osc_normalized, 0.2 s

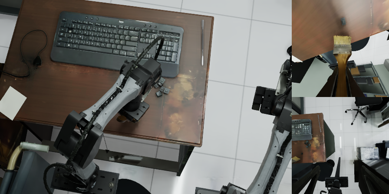R 275 -280 311, 45 -1 -89, -3 -100 -1, 93. L 206 128 124, -23 12 -97, -44 -90 -1, 20. Camera -141 7 1467, 30 5 -95, 17 -99 0

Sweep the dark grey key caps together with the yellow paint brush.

[0.000, 0.000, 0.000, 0.000, 0.000, 0.000, -1.00, 0.072, -0.046, -0.066, 0.019, 0.075, 0.012, 1.00]
